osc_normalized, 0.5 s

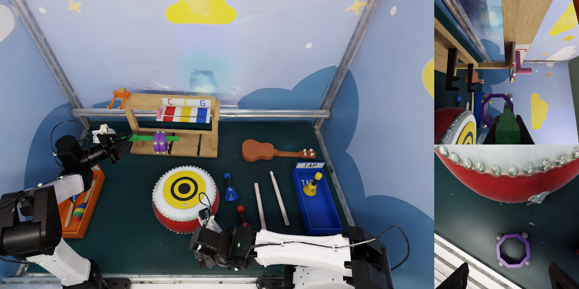R 114 -50 105, 37 29 -88, 48 -87 -9, 87. L 428 236 251, 60 -80 0, 0 0 100, 18. Camera -130 -60 893, 64 -1 -77, 0 -100 1

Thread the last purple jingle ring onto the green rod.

[-0.056, -0.020, -0.084, -0.093, 0.045, 0.088, -0.80, 0.000, 0.000, 0.000, 0.000, 0.000, 0.000, 1.00]
